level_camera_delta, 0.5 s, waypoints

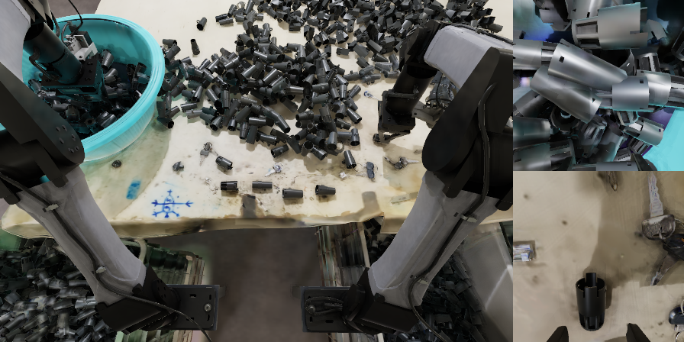R 327 516 346, 12 99 -7, -23 -4 -97, 44. L -389 438 395, -7 99 13, 99 5 9, 39. Camera 563, -1 91 42, 100 1 0

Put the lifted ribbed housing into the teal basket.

R506526503503498500501 L497503508509502502461
